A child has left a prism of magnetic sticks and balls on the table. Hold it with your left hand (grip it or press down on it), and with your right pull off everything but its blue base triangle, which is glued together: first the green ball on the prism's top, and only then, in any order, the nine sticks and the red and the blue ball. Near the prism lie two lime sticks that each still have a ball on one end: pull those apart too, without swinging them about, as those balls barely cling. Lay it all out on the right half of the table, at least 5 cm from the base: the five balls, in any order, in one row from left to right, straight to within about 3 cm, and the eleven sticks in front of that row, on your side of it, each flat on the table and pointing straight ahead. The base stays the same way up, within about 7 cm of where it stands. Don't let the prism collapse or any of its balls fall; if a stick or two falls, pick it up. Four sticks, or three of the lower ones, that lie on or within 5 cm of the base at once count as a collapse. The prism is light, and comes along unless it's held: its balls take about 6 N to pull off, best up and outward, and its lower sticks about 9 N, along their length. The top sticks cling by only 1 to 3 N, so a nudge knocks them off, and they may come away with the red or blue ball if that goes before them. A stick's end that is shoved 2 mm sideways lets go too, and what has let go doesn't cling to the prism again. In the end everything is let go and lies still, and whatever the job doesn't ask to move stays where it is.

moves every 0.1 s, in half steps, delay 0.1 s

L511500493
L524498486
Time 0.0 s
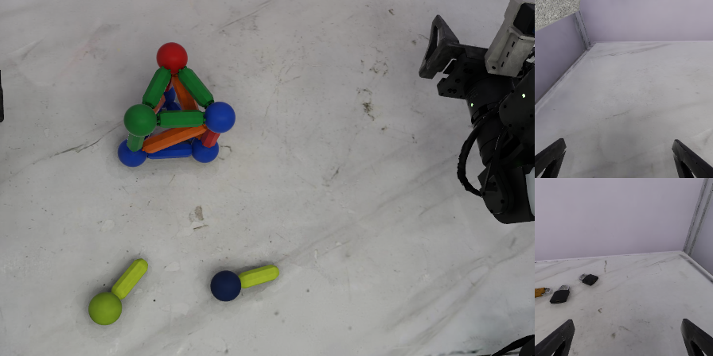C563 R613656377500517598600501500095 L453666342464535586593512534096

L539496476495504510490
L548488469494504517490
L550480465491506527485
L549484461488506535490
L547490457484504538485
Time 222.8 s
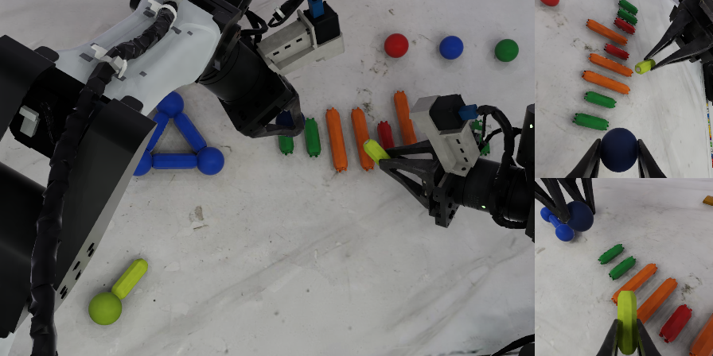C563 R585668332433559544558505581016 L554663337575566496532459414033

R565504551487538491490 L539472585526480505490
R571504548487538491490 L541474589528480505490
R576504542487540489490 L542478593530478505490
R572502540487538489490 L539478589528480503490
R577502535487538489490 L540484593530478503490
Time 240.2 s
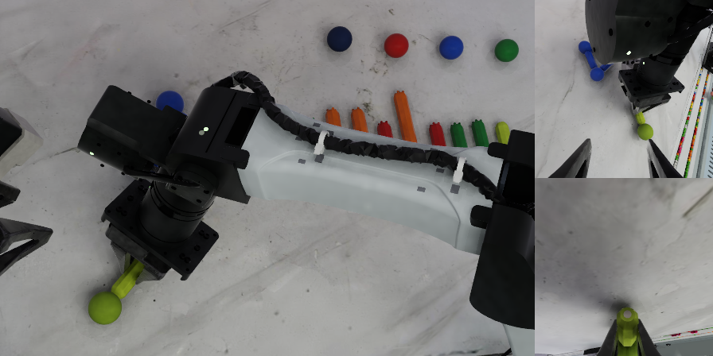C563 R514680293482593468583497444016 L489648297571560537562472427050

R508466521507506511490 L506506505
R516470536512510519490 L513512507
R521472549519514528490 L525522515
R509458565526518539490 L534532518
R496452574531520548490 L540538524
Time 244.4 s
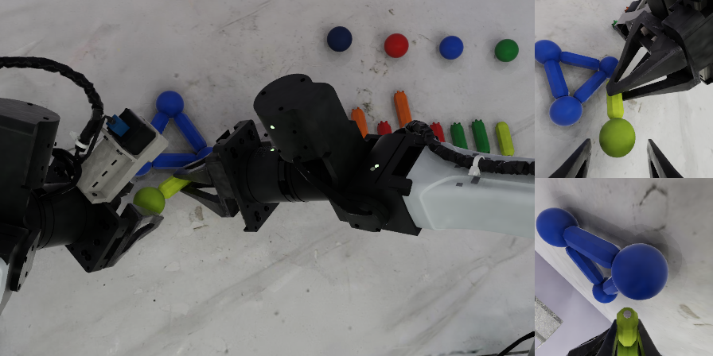C563 R524673319433573515549558435016 L515671310571561536562471427050

L509504511
L507504513
L505502509
L501500508
L501498506
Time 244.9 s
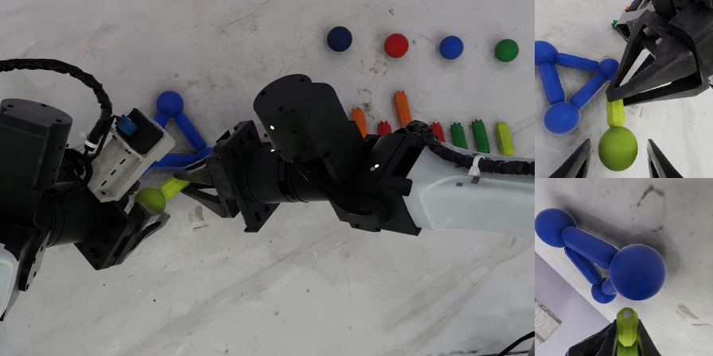C563 R525674319433573514550558435016 L517672311571561536562471427050

L500498504
L500498504
hold
hold
L500500502502500500460
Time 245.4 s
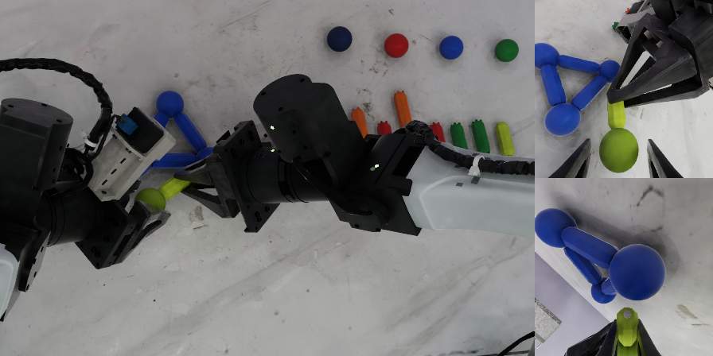C563 R525674319433573514550558435016 L517672311571560537562471427050

L500500502500500500460
L500500500500500500467
L500500500500500500468
L500500500500500500468
L500500500500500500468
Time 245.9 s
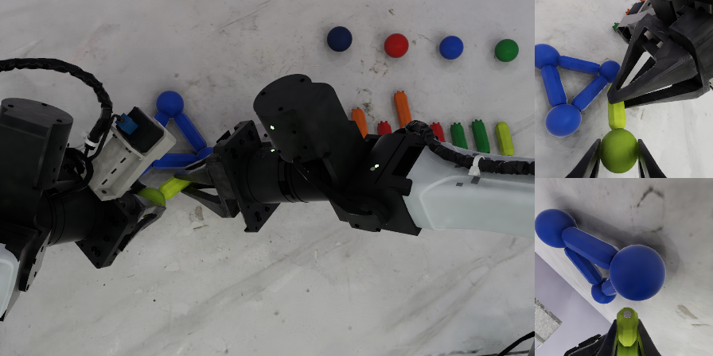C563 R525674319434573515550558435016 L517672312571560537562471427033

R502498504 L498500500
R505498507 L496500498
R509488511 L494498495
R514476516 L495496493
R518458518 L495488493
R520440518 L496480496
R541438514500490498490 L507476513
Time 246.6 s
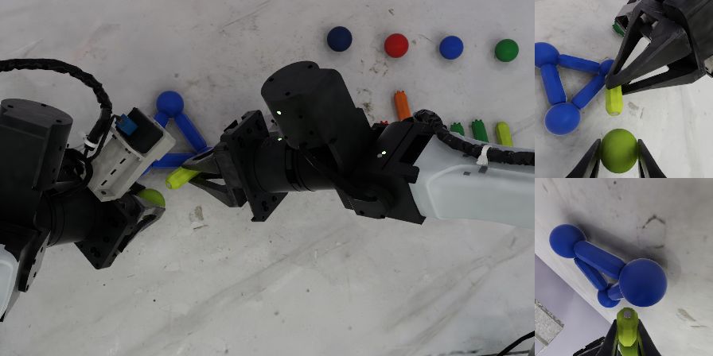C563 R527672323435574515549557434016 L517672311571560537562471427033

R563448513499482492490 L517476532
R573468510497480488490 L521474545
R582488501496476483490 L528478553
R585500493494472483490 L532482560504498500490
R589504492494470483490 L537480568506496501490
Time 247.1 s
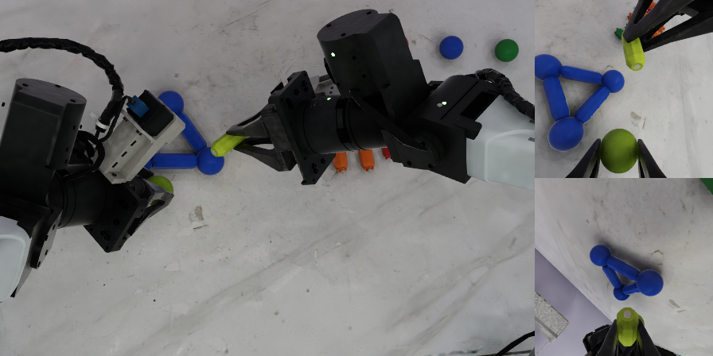C563 R539664330437577512556555438016 L519671316571562535562470428033

R566500489495474487490 L528478557508496501490
R564496487495474489490 L530476562510494501490
R568496487495472489490 L533478568512492503490
R581496491495470487490 L540480579512490503490
R565496491495476489490 L531478566510492503490
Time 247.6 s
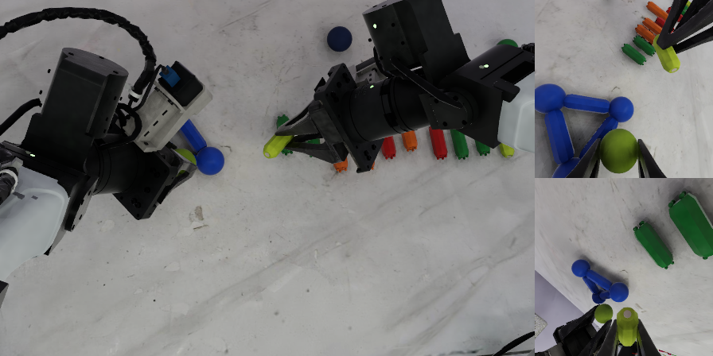C563 R553665333444583504567548444016 L525671325568563537564472429033

R564500485495474489490 L529476568512488503490
R570504484493472489490 L531476570511488505490
R582506487491472487490 L540478579513486507490
R566508489491478489490 L529480566511488505490
R564514485489476487490 L529480566511486505490
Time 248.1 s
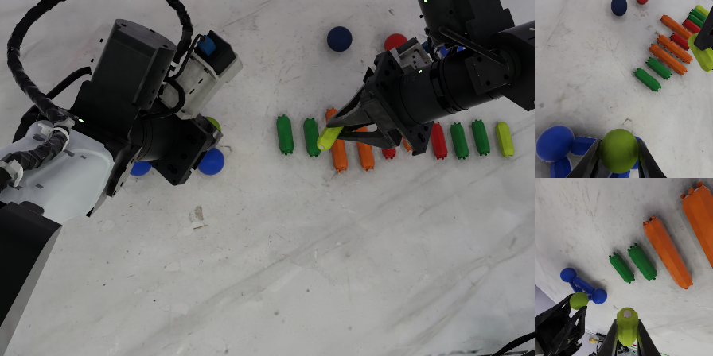C563 R568663337450587500576544453016 L532671335563565542569477431033

R570520482486474484490 L529480570511486505490
R586522485484472482490 L539478581513484507490
R570518484485478486490 L529478564511488505490
R570520482486476484490 L527478563511486505490
R575520480486476484490 L527482565509486507490
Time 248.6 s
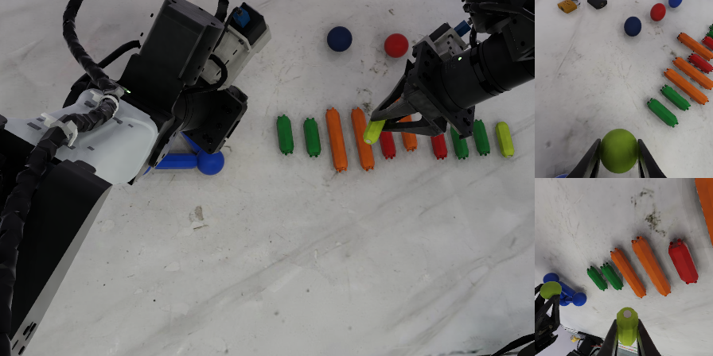C563 R582664340457590494584538461016 L538670346557566549574484435033

R586520487486474482490 L536484574509484509490
R572518484486480484490 L528486557507488507490
R571516480486478484490 L523486551507488507490
R575516478484476482490 L520488553505488507490
R586516483482474482490 L529486564507486509490
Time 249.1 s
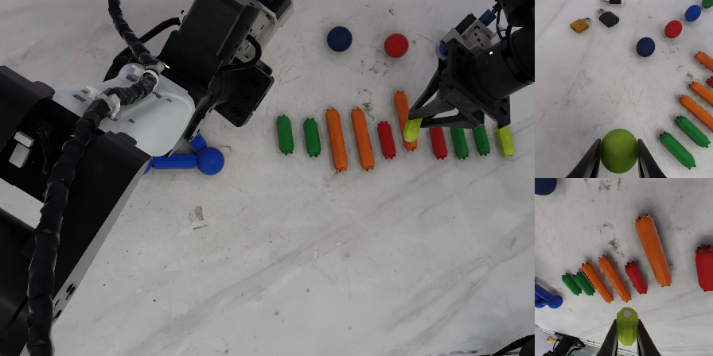C563 R595665344465593491591531472016 L543670356551566555579490439033

R571516480484480484490 L525486549505490507490
R571518478482480484490 L521488545505490507490
R573516476482478484490 L519492544505488507490
R584516483482476482490 L526492553505488507490
R569514477481482486490 L522492541506490505490
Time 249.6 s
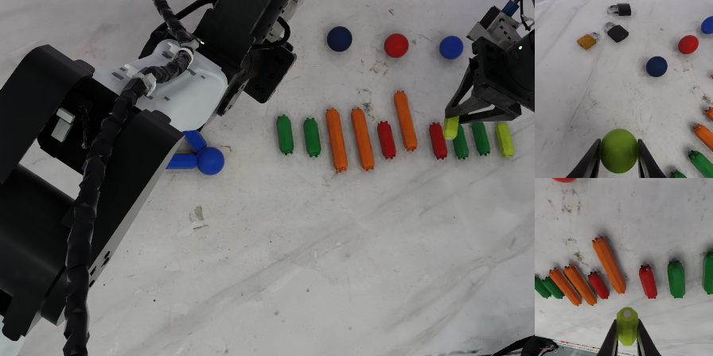C563 R610666348475596487596522482016 L548670365545566560582495444033

R567514475479480486490 L518492536506492505490
R571512476479478486490 L516494536504492504490
R582514483480476484490 L521496545506492505490
R565514475479482488490 L518494536504494502490
R567514475479480488490 L513500526504494502490
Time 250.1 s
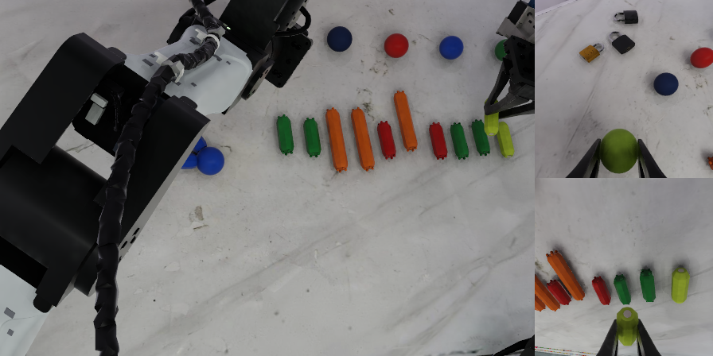C563 R625667351486598485599513492016 L552671371541566562584498446033

R569516475477478485490 L512504523
R581516481477476485490 L513506526
R563516475479482488490 L514500524
R553528472479482490490 L512500519
R541536470479482490490 L510498517
